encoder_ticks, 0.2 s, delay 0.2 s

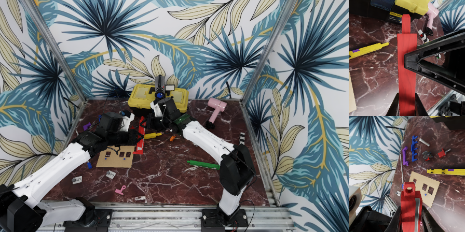R joints 38 101 87 -23 -27 43, 347 68 249, 26 80 -54, 27 -59 -76, 24. L joints -30 73 63 -34 15 -31, 294 85 229, 46 -57 -68, -24 -82 52, 18. Camera -109 -63 898, 62 -1 -79, 0 -100 2
2486,3197,3035,1791,1740,2542,24,1709,2874,2760,1664,2220,1694,18

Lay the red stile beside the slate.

2484,3195,3035,1792,1738,2544,40,1708,2871,2760,1664,2223,1693,5
